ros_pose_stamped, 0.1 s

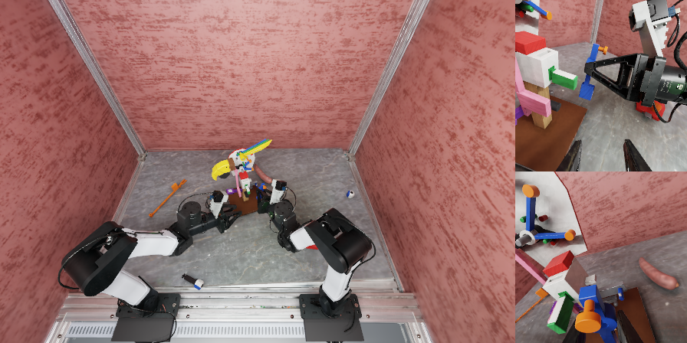R 381 -76 153, 89 44 -9, 37 -83 -43, 23. L 294 21 148, 51 -83 -23, -80 -56 22, 35. Camera -124 -60 889, 64 0 -77, 0 -100 0
right_pose: {position: {x: 0.3806, y: -0.0762, z: 0.1530}, orientation: {x: -0.739, y: -0.006, z: -0.605, w: 0.296}}
right_gripper: {position: 0.0234}
left_pose: {position: {x: 0.2940, y: 0.0210, z: 0.1485}, orientation: {x: 0.724, y: -0.300, z: 0.504, w: 0.362}}
left_gripper: {position: 0.0353}

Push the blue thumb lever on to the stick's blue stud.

right_pose: {position: {x: 0.3885, y: -0.0775, z: 0.1387}, orientation: {x: -0.731, y: -0.019, z: -0.637, w: 0.243}}
right_gripper: {position: 0.0000}
left_pose: {position: {x: 0.3057, y: 0.0151, z: 0.1483}, orientation: {x: 0.720, y: -0.302, z: 0.498, w: 0.377}}
